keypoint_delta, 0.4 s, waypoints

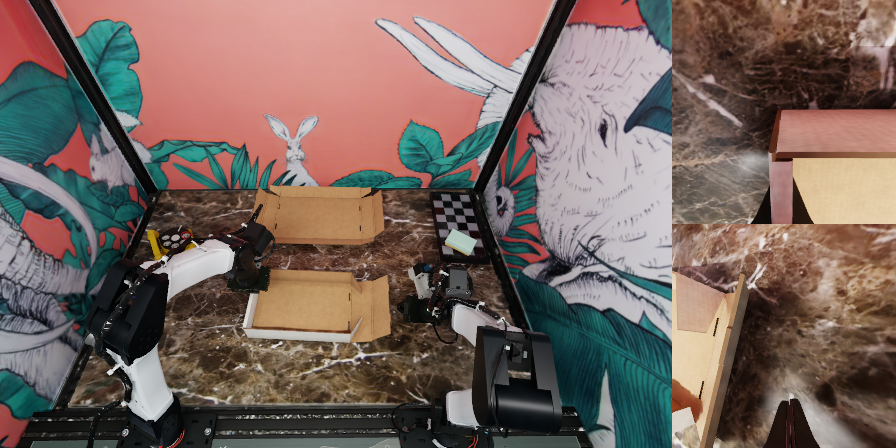R 178 838 408, -50 75 43, 86 46 20, 0. L -218 837 461, -1 99 17, 100 2 -5, 8. Camera 870, 0 77 64, 100 0 0

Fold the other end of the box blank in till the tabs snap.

R497510494490497489489499490 L500500500492500500508500500
